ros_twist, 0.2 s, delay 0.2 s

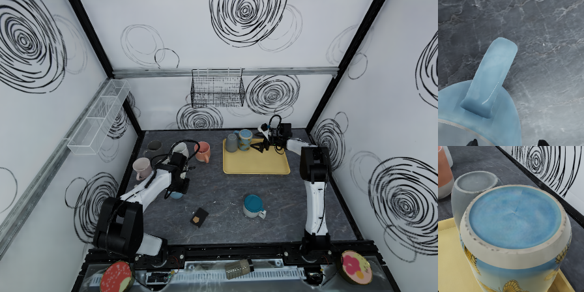R 575 -163 89, 37 87 -33, 91 -40 -3, 95. L 278 242 82, 25 -1 -97, -22 -97 -5, 40. Camera -131 69 875, 65 -2 -76, -3 -100 0

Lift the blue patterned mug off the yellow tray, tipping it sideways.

right_twist: {linear: {x: 0.019, y: 0.052, z: -0.022}, angular: {x: -0.01, y: 0.00, z: 0.03}}
right_gripper: {position: 0.094}
left_twist: {linear: {x: 0.006, y: -0.001, z: 0.087}, angular: {x: -0.01, y: -0.01, z: 0.00}}
left_gripper: {position: 0.040}
